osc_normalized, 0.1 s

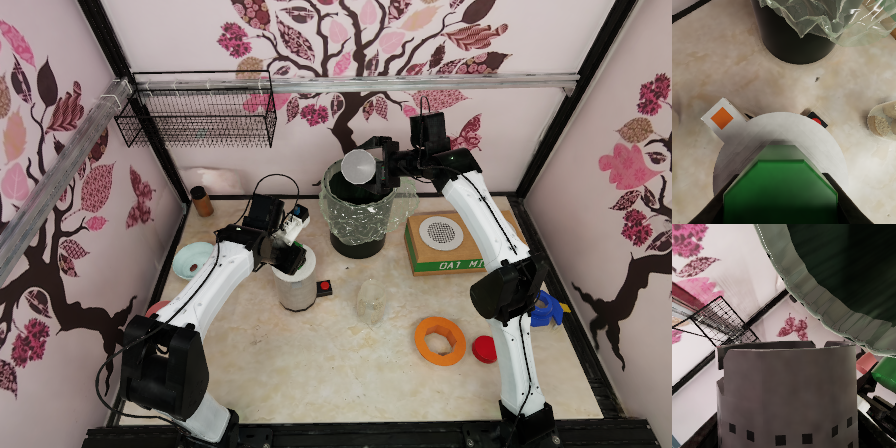R 517 0 346, 39 83 -39, -67 -3 -74, 76. L 380 166 186, 46 -29 -84, -57 -82 -3, 56. Camera -132 62 905, 65 0 -76, -2 -100 -1

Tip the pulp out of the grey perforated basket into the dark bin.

[0.000, -0.002, -0.002, 0.000, 0.000, 0.000, 0.24, -0.003, 0.001, 0.000, 0.000, 0.000, 0.000, 0.67]
